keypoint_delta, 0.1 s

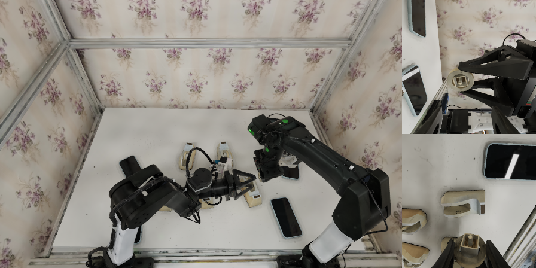R 223 708 400, 1 100 0, 21 0 -98, 37. L 177 709 373, 98 0 18, 0 -100 0, 58. Camera 870, 1 77 64, 100 -1 0

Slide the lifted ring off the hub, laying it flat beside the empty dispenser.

R500495500499501491495500503 L501508503501509503498500501
